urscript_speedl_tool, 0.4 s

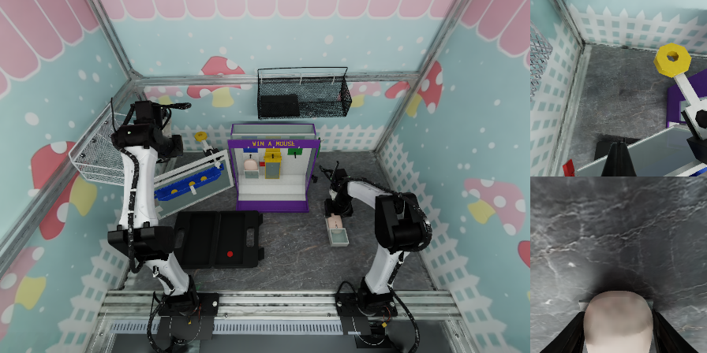R 297 861 464, -1 100 4, 100 1 -2, 56. L -319 538 545, -8 78 61, 99 1 12, 0. Camera 881, 0 78 62, 100 1 0

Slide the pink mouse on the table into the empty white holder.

speedl(in_tool([-0.057, 0.003, -0.001, -0.02, 0.00, 0.00]), a=5) # right
rq_move(139) # right
speedl(in_tool([0.000, 0.000, 0.000, 0.00, 0.00, 0.00]), a=5) # left
rq_move(255) # left
